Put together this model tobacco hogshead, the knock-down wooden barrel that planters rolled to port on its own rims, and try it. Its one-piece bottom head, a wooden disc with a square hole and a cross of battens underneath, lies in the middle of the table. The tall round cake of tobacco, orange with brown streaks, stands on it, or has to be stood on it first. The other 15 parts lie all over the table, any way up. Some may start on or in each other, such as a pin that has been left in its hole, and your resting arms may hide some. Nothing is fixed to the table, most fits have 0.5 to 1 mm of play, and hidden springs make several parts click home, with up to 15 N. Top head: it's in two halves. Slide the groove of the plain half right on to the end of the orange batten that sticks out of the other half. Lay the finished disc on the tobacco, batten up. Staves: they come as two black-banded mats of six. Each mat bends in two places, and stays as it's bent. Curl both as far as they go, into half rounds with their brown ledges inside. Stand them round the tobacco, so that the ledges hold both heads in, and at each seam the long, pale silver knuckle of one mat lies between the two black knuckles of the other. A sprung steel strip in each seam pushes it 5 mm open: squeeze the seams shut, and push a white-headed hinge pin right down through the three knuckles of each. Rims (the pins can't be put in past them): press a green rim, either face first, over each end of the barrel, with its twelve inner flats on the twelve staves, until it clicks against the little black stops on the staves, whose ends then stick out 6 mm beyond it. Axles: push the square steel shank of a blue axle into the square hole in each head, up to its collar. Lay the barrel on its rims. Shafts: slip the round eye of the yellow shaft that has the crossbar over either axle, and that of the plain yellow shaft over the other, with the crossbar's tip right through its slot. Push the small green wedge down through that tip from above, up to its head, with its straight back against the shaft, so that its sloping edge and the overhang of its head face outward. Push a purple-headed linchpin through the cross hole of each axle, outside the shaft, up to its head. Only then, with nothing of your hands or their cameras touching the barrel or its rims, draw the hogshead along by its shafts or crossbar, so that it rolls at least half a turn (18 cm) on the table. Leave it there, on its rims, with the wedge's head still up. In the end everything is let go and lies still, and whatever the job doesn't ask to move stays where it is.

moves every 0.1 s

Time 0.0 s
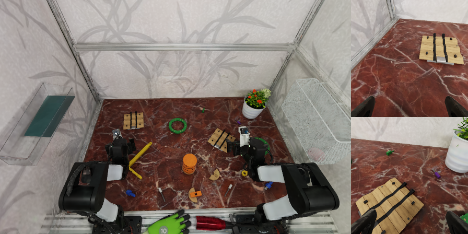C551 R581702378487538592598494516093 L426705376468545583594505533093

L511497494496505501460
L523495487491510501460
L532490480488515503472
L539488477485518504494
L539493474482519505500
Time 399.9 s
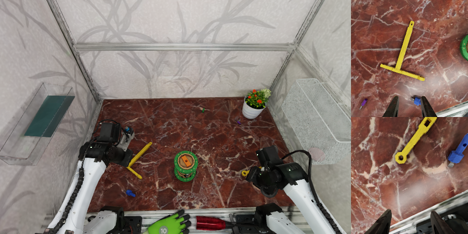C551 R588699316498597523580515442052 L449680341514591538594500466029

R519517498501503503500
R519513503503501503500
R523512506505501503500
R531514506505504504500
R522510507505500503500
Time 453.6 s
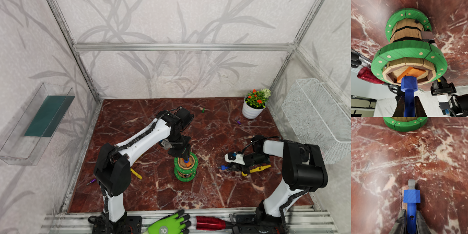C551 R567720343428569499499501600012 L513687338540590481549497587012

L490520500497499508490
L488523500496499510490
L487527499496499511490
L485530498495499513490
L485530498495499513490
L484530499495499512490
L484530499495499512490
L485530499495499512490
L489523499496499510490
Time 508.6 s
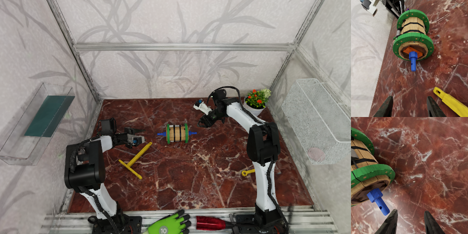C551 R536704402448583519561521577035 L463697379579542545505568427045

R507487539512528488500 L470518468474478514500
R507486540513528489500 L470520466473478514489
R507485541514529490500 L470521465473479514490
R507485542516529492500 L469522465474479515494
R508489541516529493500 L469523463474479515500
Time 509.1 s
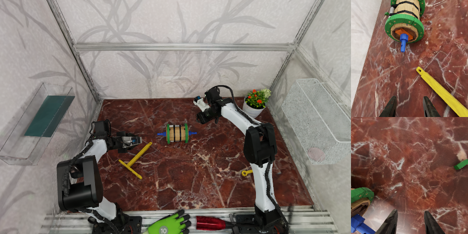C551 R537704410468587538582506557035 L454697371562562548513553416035

R508494540517529494500 L469523461474479515500
R508498539517529495500 L468522461474479516500
R507503537517529496500 L467521460474479516500
R507511534516530497500 L466521459474480516500
R508519531515530497500 L465518459474480517500
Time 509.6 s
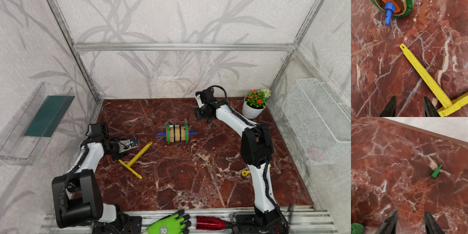C551 R537701419485580558595495530035 L446700361542581542523535409035

R509524528515530498500 L465515460475480518500
R510523527517529499500 L465511461476481519500
R511520527519529500500 L464508462478481519500
R511515528520529501500 L463508461478482519500
R511513528521529501500 L463508460477482520500
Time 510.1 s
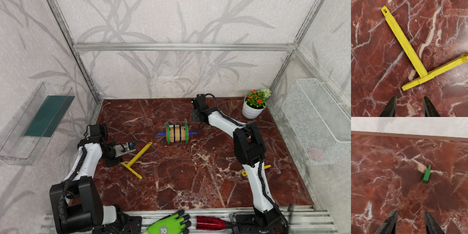C551 R538709425505572570600492501035 L436703350521594527535519408035

R511512527522529502500 L462507459477483521500
R512510526522528502500 L462506459477484521500
R514507528522526503500 L461506459477484522500
R517504531521524503500 L459506459477485522500
R514496528518518502500 L456508463477485523500
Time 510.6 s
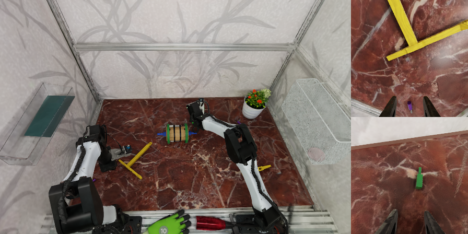C551 R541717430522561576597495476035 L426704340499600509547508412035

R511491521515513502500 L454511465476486523500
R509489515512509501500 L454511471476488522500
R508490513510508500500 L457509474478490521500
R507492511509507500500 L461506478481492519500
R507493511508507499500 L471503480486494515500
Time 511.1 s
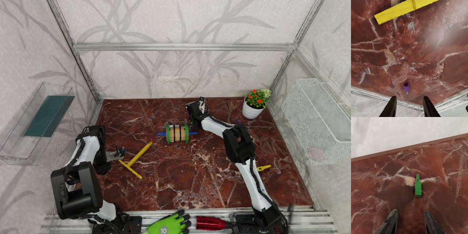C551 R542715433525556579596499470035 L414708335482598489556501417035

R506495509507505499500 L475501481489496512500
R504498506504504499500 L477501483491497509500
R503500502 L477502484491498507500
R502501501 L478503485491499507500
L480503487492500506500
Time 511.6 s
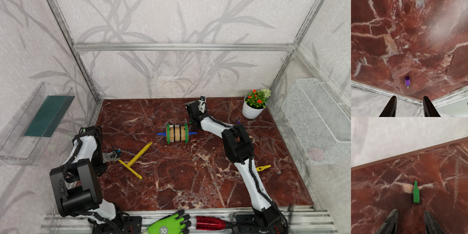C551 R543714435529552580594499466035 L409709334479597485559501419035

L481503488493501506500
L481503488493501506500
L483503488492501506500
L486503487492501506500
L488502487492500505500
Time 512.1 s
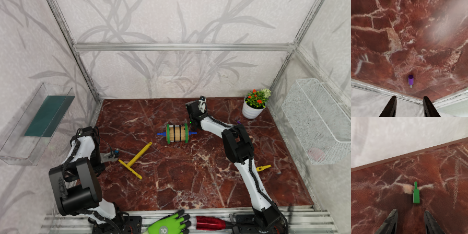C551 R543714435529552581594500466035 L407710334478596485559501419035

L489501487492500505500
L490501487492500505500
L490501487492500505500
L491500488493500505500
L494499490495500504500
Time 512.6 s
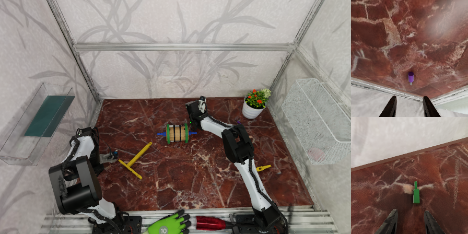C551 R543714435529552581594500466035 L404710332475595482559500419035

L497499492496500502500
L499500495
L500501497
hold
hold
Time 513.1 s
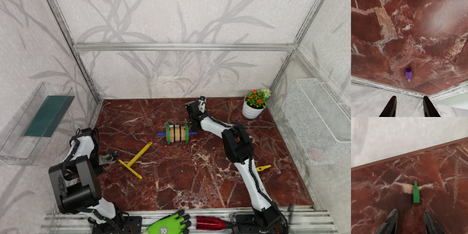C551 R543714435529552580594499466035 L404710331473594479559499419035

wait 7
R495492491
R491485482
R489474475
R489460470
R489441476503500501500
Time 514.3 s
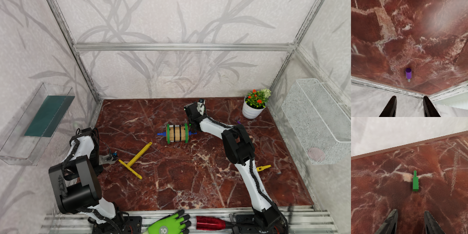C551 R540714429528555578595497468035 L404710331473594479559499419035

R494430482505501501500
R503431489504503501500
R508436494503503499500
R509446499503503499500
R510454500503503499500
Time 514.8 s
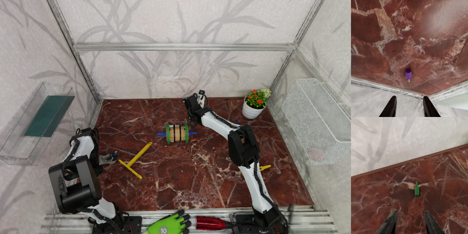C551 R539697428527554580595500468035 L404710331474594479559498419035

R510478500502503499500
R510499501503503499500
R510516502503503499500
R508530502502502499500
R506524502502502499500
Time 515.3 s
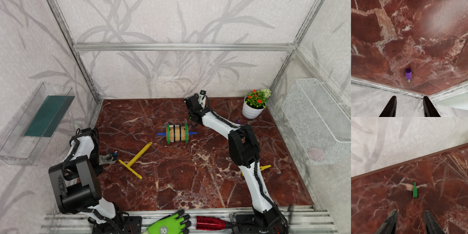C551 R540700429528554579594500467035 L404710331474594479559498419035

R506526505
R506526507
R507526507
R506522504
R506518505
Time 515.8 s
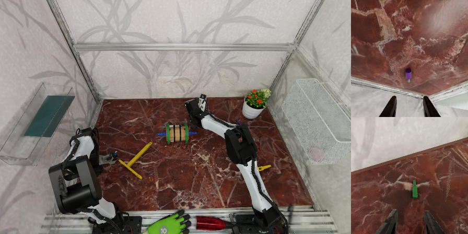C551 R542708431529554579594501465035 L404710331474594479559498419035

R505513506
R505512507
R505510508
R503507508
R501503509
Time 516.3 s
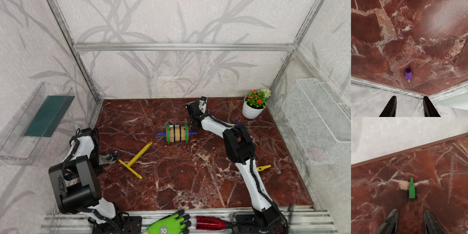C551 R544714433530554578594499465035 L404710331474594479559498419035

R500500510503499500500
R500500510503499500500
R500499507
R499498505
R499496504
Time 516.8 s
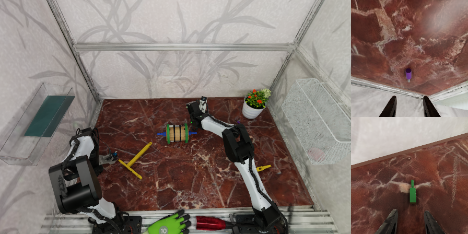C551 R544716434530554579594500465035 L404710331474594479559498419035

R498496503
R499496503
R499496503
R499497503
R499498502
hold
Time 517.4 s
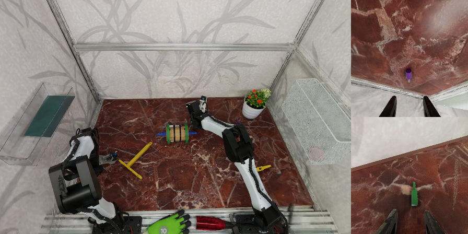C551 R544715435529552580594500465035 L404710331474594479559499419035

hold
hold
hold
R504504504
R507508507
R509510509500501500500
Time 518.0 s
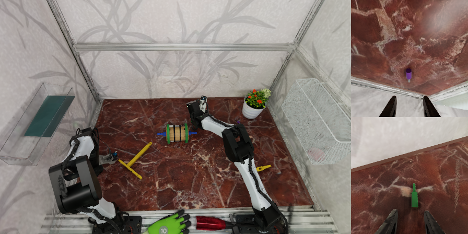C551 R545716437530552580594500465035 L404710331474594479559499419035

R509509507
R505506507
R502503507
R500502508
R501502506
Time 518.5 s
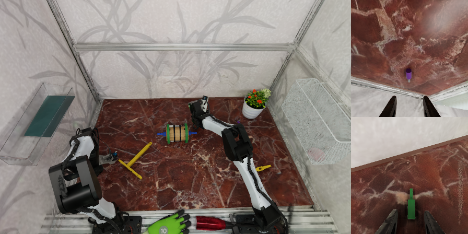C551 R547719440530552580593500464035 L404710331474594479559499419035

R502504505
R503504506
R502503504
R501502502
hold
